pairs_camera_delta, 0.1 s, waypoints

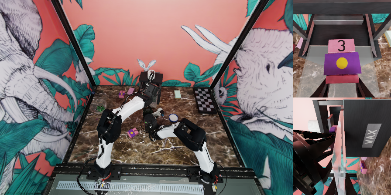R 3 55 883, -7 -76 65, 0 65 76, 8. L 24 -15 919, 7 -15 99, 99 11 -6, 46. Camera 863, 1 -64 -77

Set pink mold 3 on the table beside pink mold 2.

R: position x=-1 y=-1 z=+0 rotation rx=+0.0 ry=-0.3 rz=-0.3 grip=-8 | L: position x=-5 y=-19 z=-31 rotation rx=+0.1 ry=+0.2 rz=-0.2 grip=-44
